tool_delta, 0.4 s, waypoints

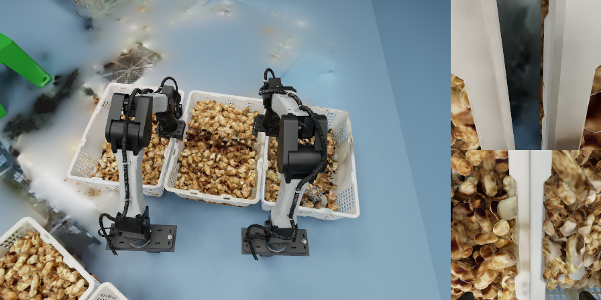R 174 822 522, 2 100 8, 99 0 -16, 70. L -181 926 573, 9 100 4, 98 -8 -17, 49. Camera 1075, 2 87 49, 100 -2 0

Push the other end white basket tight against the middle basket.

R500500500500500500499 L504505499503501499473
